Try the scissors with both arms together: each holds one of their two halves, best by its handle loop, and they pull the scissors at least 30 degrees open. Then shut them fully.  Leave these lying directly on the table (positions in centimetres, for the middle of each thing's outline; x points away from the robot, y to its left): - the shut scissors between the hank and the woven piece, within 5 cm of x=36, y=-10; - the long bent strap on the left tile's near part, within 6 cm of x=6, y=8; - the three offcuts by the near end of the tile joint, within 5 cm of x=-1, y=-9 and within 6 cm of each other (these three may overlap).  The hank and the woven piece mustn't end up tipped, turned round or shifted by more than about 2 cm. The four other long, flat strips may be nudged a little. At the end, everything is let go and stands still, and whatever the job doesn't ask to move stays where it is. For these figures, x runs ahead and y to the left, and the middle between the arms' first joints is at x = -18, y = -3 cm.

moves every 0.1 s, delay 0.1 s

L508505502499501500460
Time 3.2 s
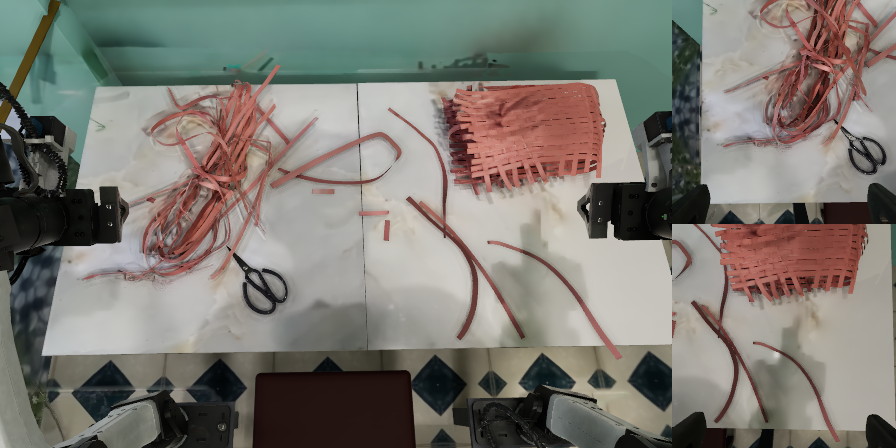C568 R594645315501588548600498501094 L415644315501587549600500499085

L517509504497501500460
L528516507497501500472
L534519509498500500492
L531519510499498500500
L530515511501496500500
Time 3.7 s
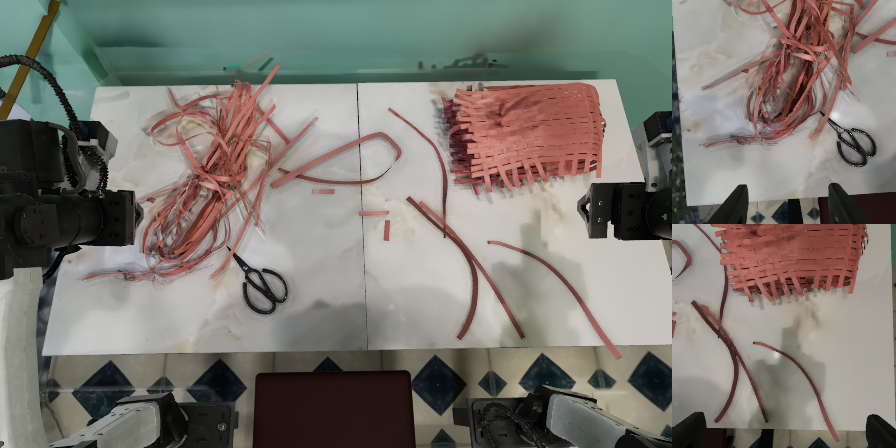C568 R594645315501588548600498501094 L427652316504591542600499492047

L530513513502495501500
L533515514502496501500
L534517515501496500500
L533520516500495500500
L534521517500495500500
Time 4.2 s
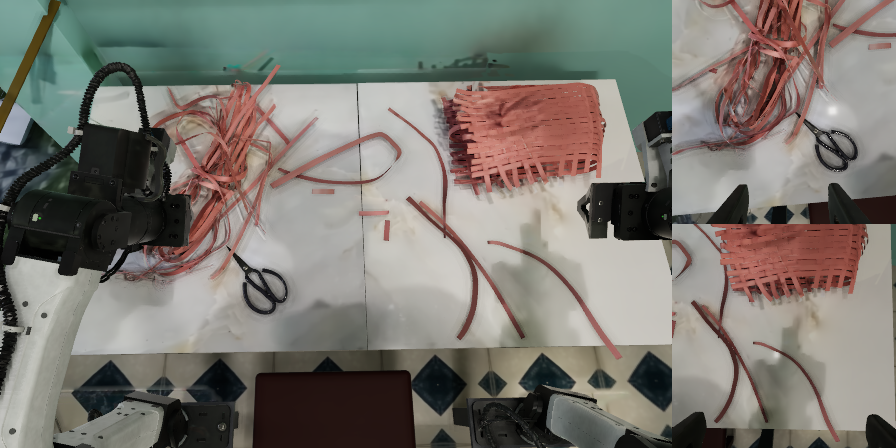C568 R594645315501588548600498501094 L442659318504591541600500491047

L535522516500495500500
L535521516500495500500
L535521515500496500500
L535521515500496500500
L536522515500496500500
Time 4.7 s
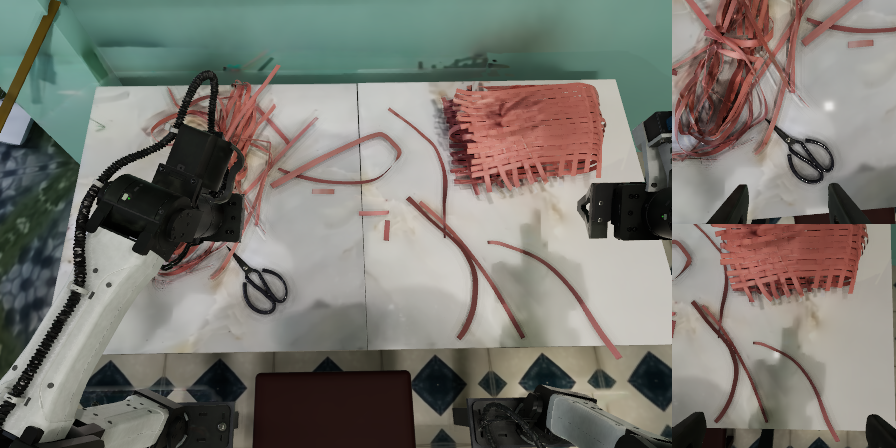C568 R594645315501588548600498501094 L458668322503593537600500490047

L537522515500496500500
L537522515500497500500
L538520515500497500500
L539517516501497499500
L540514518502497499500
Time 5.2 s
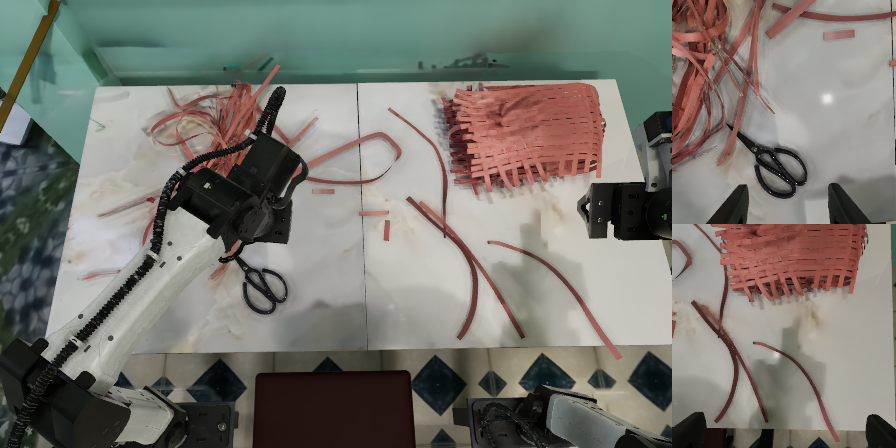C568 R594645315501588548600498501094 L474680324502595531599502489047

L541513518502497499500
L541513517502498499500
L541515516
L540516515501498499500
L540517516
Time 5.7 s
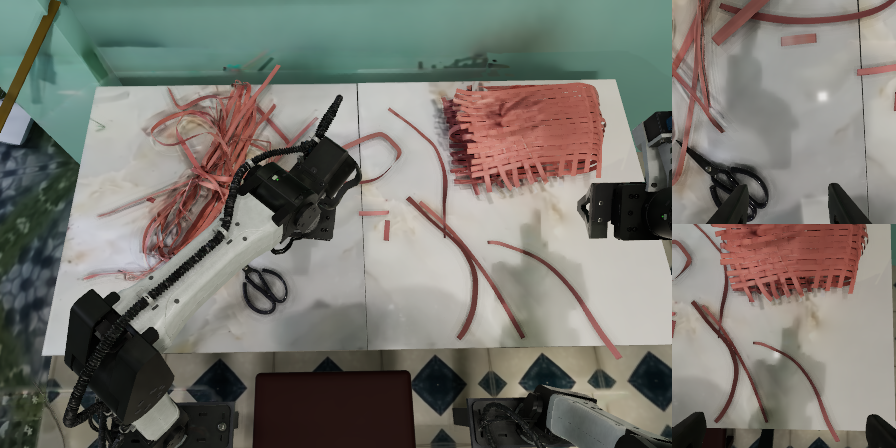C568 R594645315501588548600498501094 L489687327502595530599502489047

L541517516500498499500
L541518514
L541518513499499500500
L540520511
L538521510498499501500
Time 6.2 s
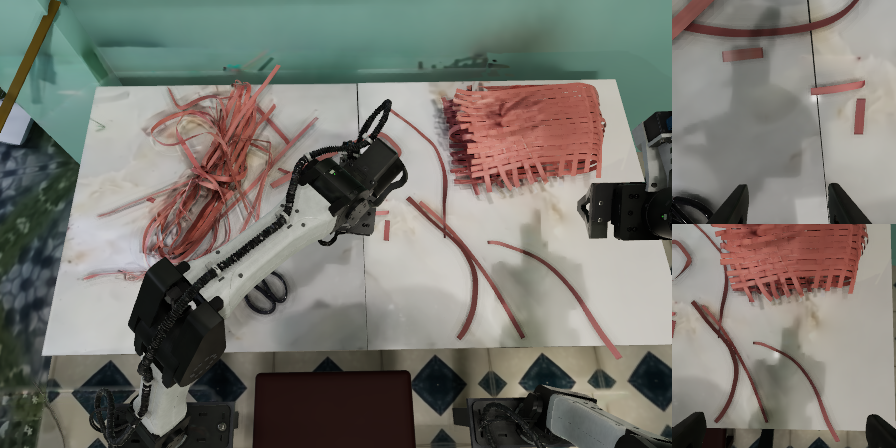C568 R594645315501588548600498501094 L506695333504595530599499488047

L533521506497499502500
L522516502496499503500
L516514498496499503500
L512513497496499504500
L513514497496499503500
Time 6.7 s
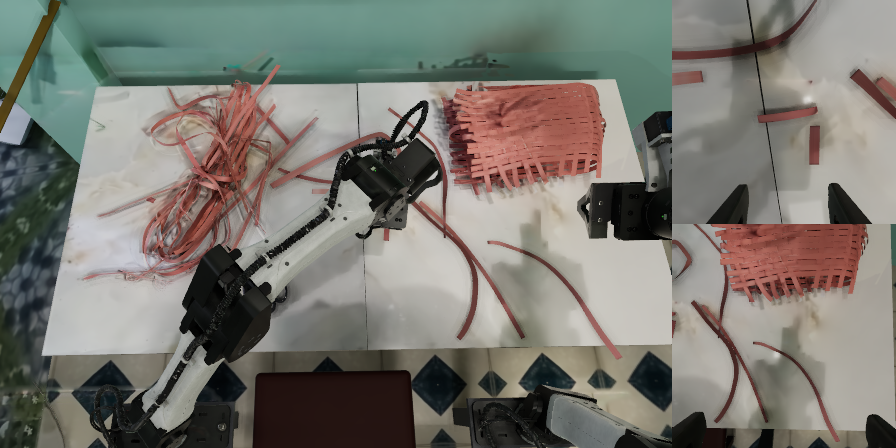C568 R594645315501588548600498501094 L519701337506595530599498488047

L512515496495500504500
L508515494495500504500
L505512493495499504500
L504511493495499504500
L505510493496499503500
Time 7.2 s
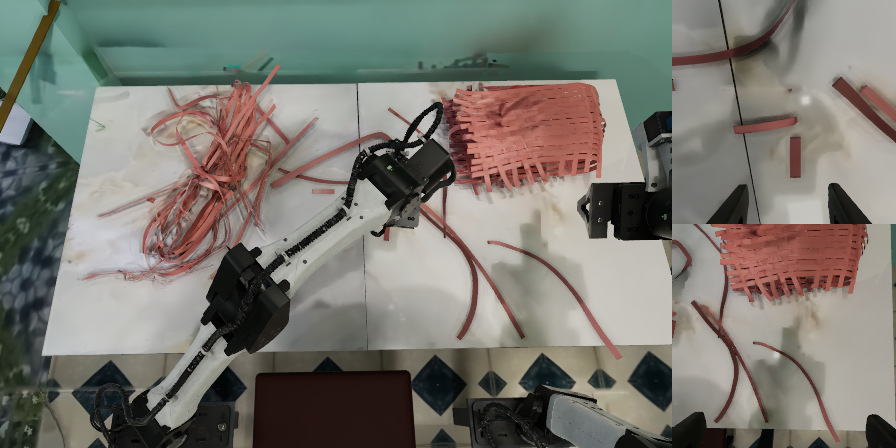C568 R594645315501588548600498501094 L524703338506596529599498488047

L505512493496500503500
L503513492495500504500
L502511493495500504500
L500509492496500503500
L497508490495500504500
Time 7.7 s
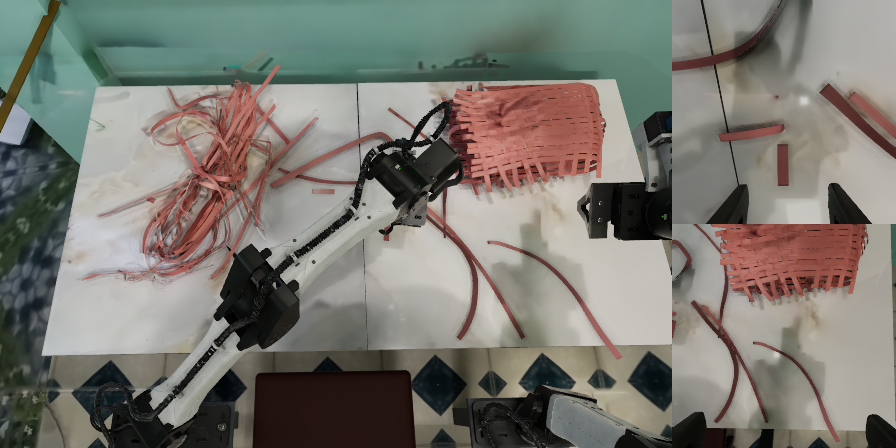C568 R594645315501588548600498501094 L526705339505596529599498487047

L496508490496500504500
L497508490496500503500
L498508490496500503500
L497508491496500503500
L497507493497500503500
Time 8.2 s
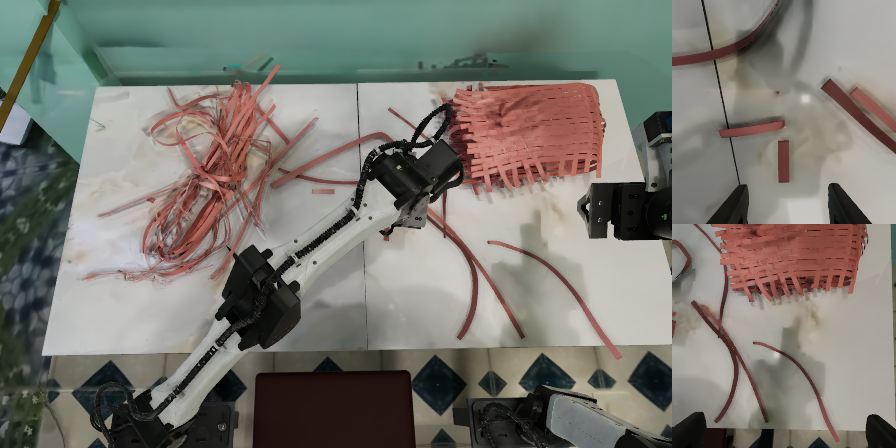C568 R594645315501588548600498501094 L526705337504596527599500487047

L498506496
L499503499
hold
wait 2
L501508499
L501516497
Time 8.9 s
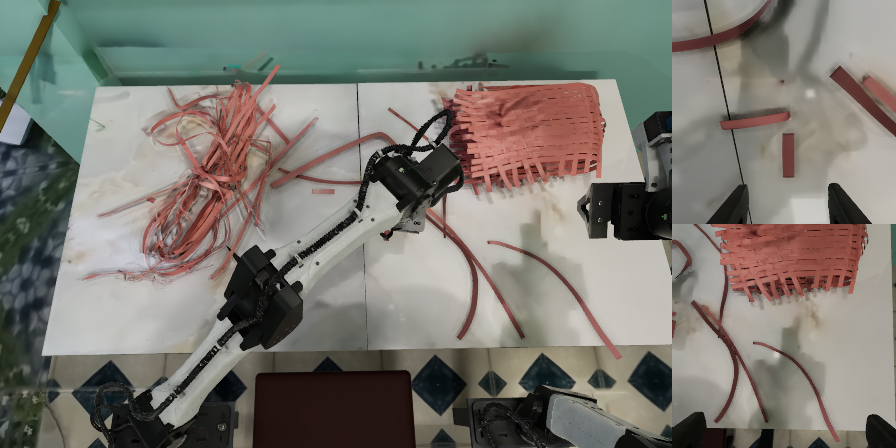C568 R594645315501588548600498501094 L524709335500597524599503487047

L500522496
L505515499502500496500
L510499506505499493500
L512488509507499492500
L512482510507499492500
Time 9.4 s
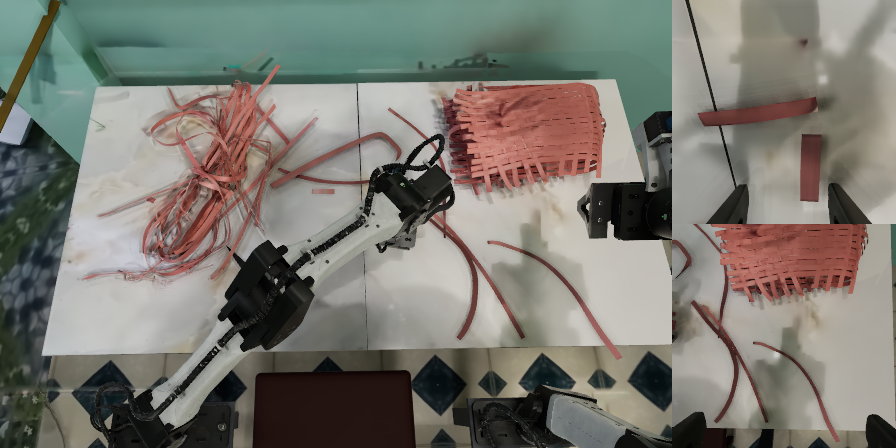C568 R594645315501588548600498501094 L522720333496598520599507488047

L510481508506500493500
L509481507506500494500
L508481506505500494500
L507481506505500495500
L506481505505500495500
